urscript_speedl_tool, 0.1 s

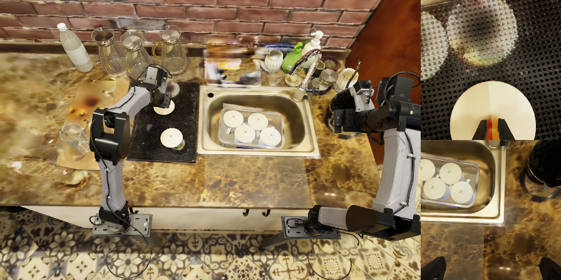R 445 657 411, 1 88 48, 100 -1 0, 92. L -188 904 661, 10 88 46, 98 0 -22, 12. Camera 964, 2 89 46, 100 -2 0

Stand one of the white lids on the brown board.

speedl(in_tool([0.000, 0.000, 0.000, 0.00, 0.00, 0.00]), a=5) # right
rq_move(0) # right
speedl(in_tool([0.008, 0.000, 0.001, 0.00, 0.00, 0.00]), a=5) # left
rq_move(255) # left
